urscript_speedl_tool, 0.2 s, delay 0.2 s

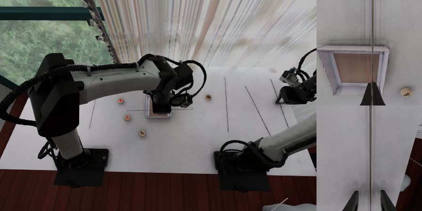R 551 596 279, 2 100 2, 100 -2 -2, 33. L 4 558 234, -1 100 0, 4 0 -100, 2. Camera 614, -1 91 41, 100 1 0

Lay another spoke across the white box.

speedl(in_tool([0.005, 0.002, -0.003, -0.02, 0.00, 0.00]), a=5) # right
rq_move(169) # right
speedl(in_tool([0.000, 0.003, 0.025, 0.01, 0.02, -0.01]), a=5) # left
rq_move(255) # left
